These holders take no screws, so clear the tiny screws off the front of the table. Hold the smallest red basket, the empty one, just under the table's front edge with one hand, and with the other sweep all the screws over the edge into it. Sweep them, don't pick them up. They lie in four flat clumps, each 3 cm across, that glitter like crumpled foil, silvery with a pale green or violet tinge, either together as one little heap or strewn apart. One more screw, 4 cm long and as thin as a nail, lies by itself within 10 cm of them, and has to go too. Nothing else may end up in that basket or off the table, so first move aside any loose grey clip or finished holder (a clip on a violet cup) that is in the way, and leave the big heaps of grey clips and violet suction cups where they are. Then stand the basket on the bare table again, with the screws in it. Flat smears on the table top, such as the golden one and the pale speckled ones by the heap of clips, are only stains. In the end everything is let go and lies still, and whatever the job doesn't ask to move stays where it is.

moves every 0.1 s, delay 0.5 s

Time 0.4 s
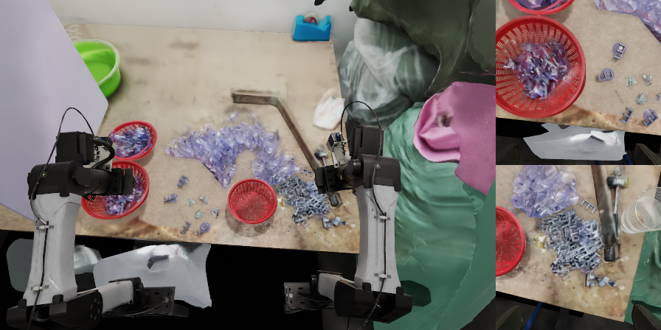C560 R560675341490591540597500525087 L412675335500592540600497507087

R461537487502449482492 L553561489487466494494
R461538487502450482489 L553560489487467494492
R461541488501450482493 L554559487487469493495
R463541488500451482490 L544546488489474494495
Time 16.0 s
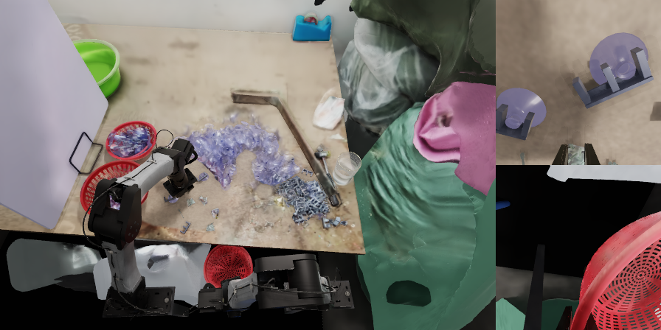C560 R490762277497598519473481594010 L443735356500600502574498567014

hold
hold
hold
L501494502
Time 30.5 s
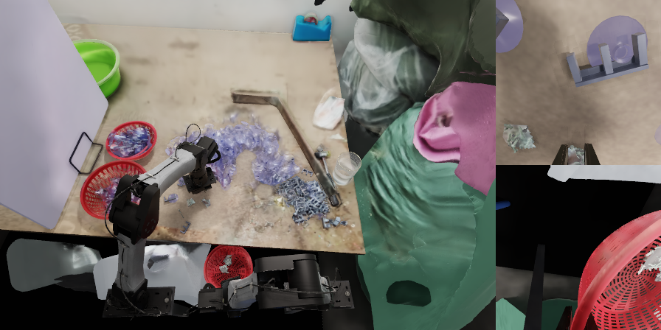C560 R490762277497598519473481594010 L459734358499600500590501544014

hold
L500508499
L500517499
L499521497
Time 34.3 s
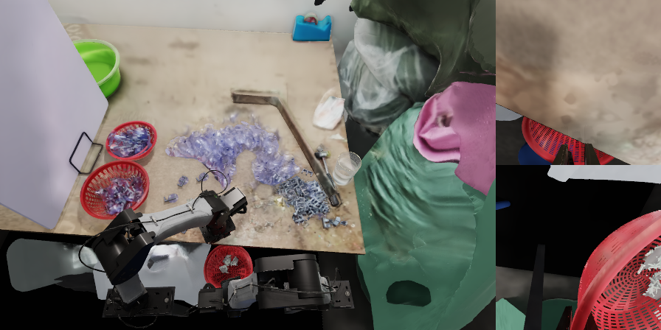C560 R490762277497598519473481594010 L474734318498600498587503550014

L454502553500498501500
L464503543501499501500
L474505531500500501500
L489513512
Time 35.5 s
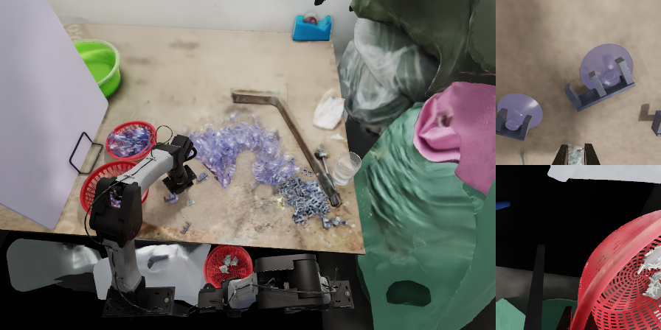C560 R490762277497598519473481594010 L442734358501600502575498566014

L501509492
L501508494
L500505497
L499502499
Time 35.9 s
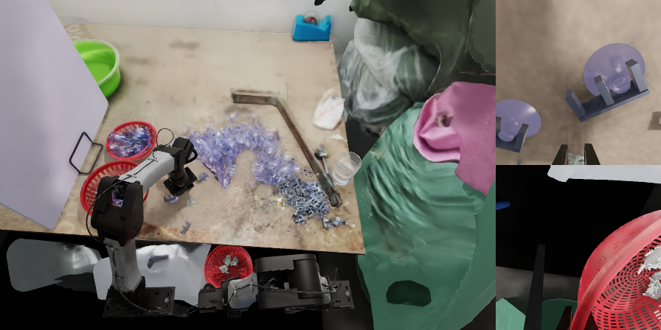C560 R490762277497598519473481594010 L442737357501600501576499566014

hold
hold
hold
hold
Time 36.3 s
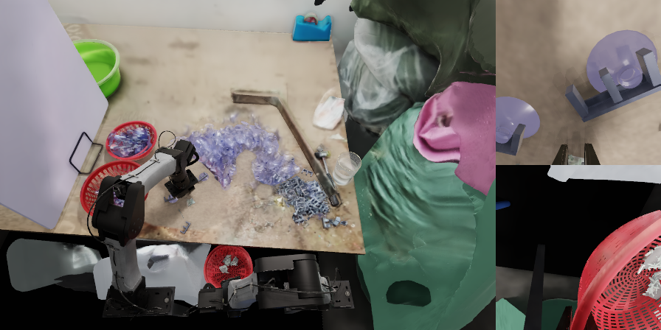C560 R490762277497598519473481594010 L443739356500600499576501565014

hold
hold
L501502499
L501504497
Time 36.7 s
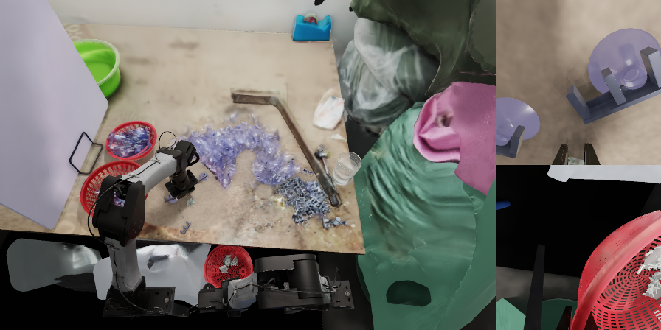C560 R490762277497598519473481594010 L443739355499600499576501564014

L506501493
L510498489501500499500
L517497482
L522495475
L527495468
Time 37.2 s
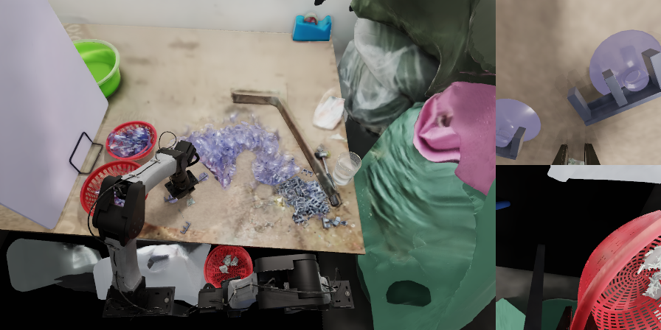C560 R490762277497598519473481594010 L443739355499600499576501565014

L529495465500499497500
L531496463500498497500
L531497463500498497500
L530498463499497497500
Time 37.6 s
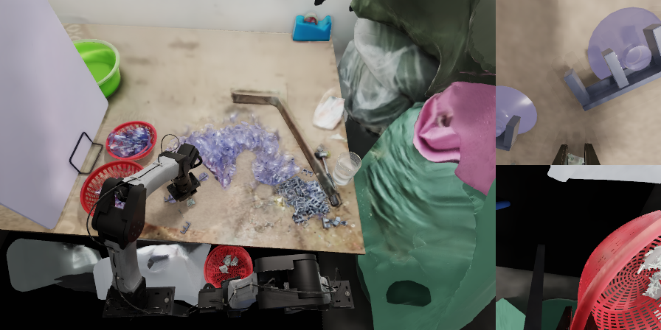C560 R490762277497598519473481594010 L445739353497600501577501564014

L529499461498497497500
L529500460498497497500
L500500500500500500500
L500500500500500500500
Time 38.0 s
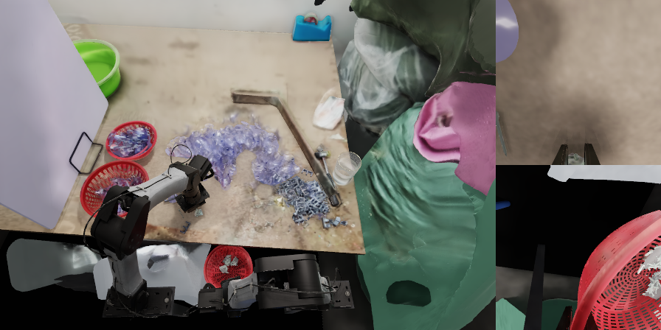C560 R490762277497598519473481594010 L454739342497600502578502563014

L494500509
L498500505
L499500504
L499500504
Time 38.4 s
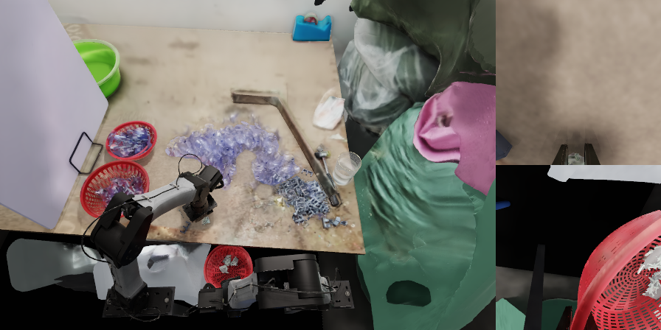C560 R490762277497598519473481594010 L461739334496600503578501562014

L500499501499499499500
L503497494497495498500
L506496490496493497500
L506497492497493497500
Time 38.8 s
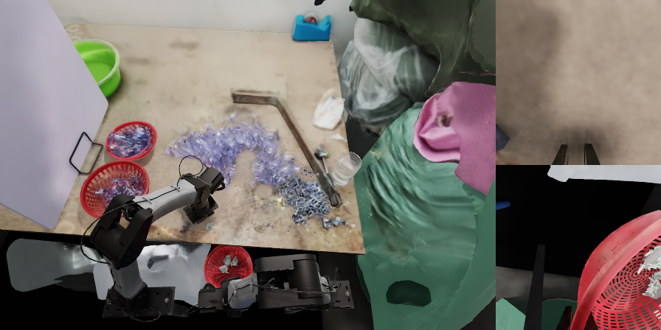C560 R490762277497598519473481594010 L461739334497600503578501563014

L505497493497495497500
L504497494497497497500
L504497494497498497500
L504496494498499497500
L504497494498499497500
L504497496
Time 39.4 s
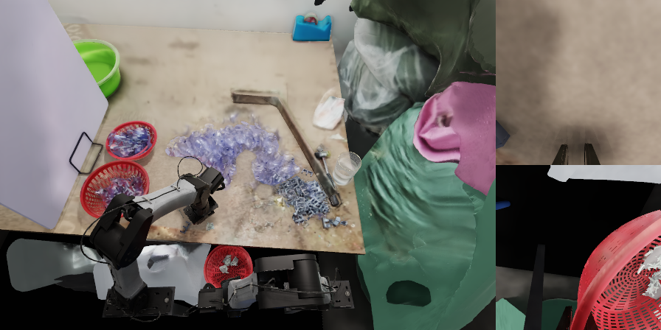C560 R490762277497598519473481594010 L461739334497600503574501567014

L502497497
L501497498
L500497500
L500497500
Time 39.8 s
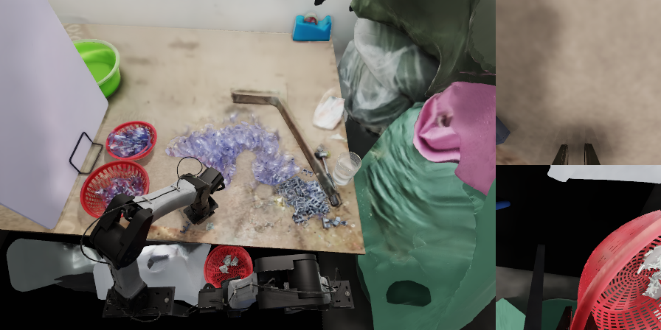C560 R490762277497598519473481594010 L461739333498600501573501568014

L500497500
L500497501
L500497501
L500498501
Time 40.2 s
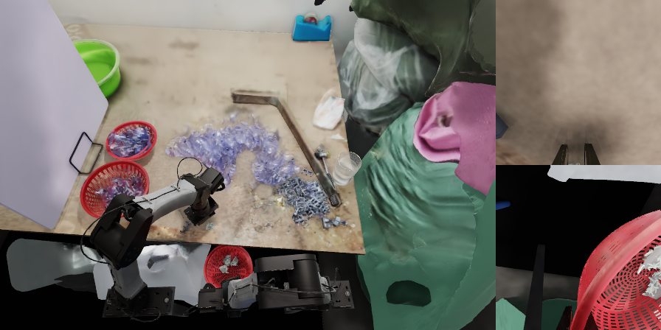C560 R490762277497598519473481594010 L462739332499600500573501568014

hold
hold
hold
L500505500
L500510499
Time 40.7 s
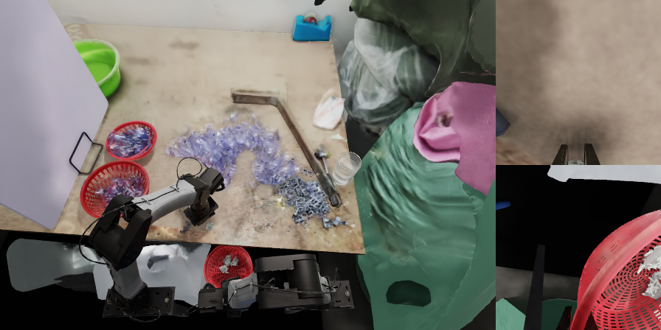C560 R490762277497598519473481594010 L462739332499600500573500568014

L502508497
L505505497
L507504494
L508504493
L509504491
L509504490
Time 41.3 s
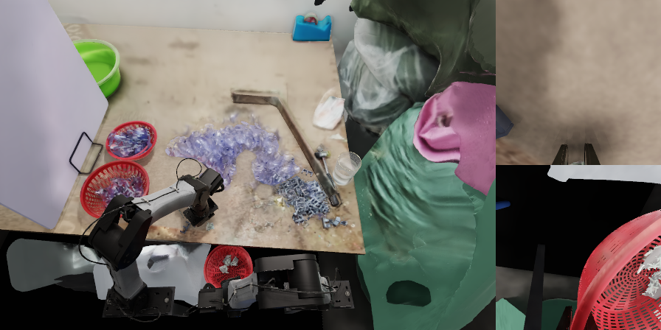C560 R490762277497598519473481594010 L462739331499600500573501568014

L510504490
L509504491
L510504491
L510504490
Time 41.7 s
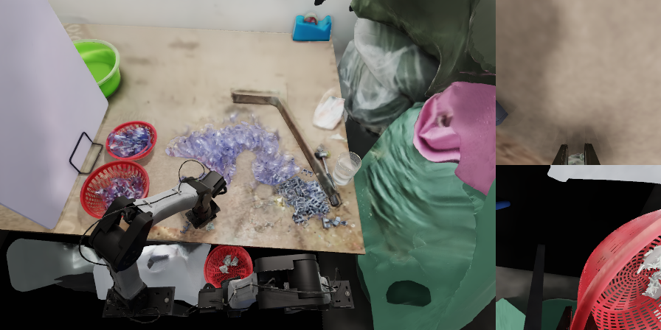C560 R490762277497598519473481594010 L464739329499600500574501568014

L510504490
L509505490
L509505490
L510505490
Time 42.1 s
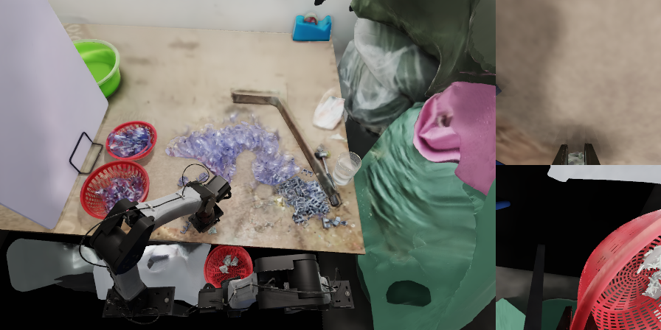C560 R490762277497598519473481594010 L467739326498600500574501567014

L510505490
L510505490
L510505490
L510505489
